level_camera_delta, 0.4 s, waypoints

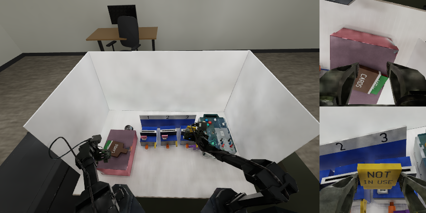R 189 773 519, -11 48 87, 97 26 -2, 60. L -361 781 313, -2 100 9, -99 0 -16, 49. Camera 1010, -2 72 69, 100 3 0

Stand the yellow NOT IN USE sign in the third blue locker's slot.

R513536559508507469488 L500500500500500500501
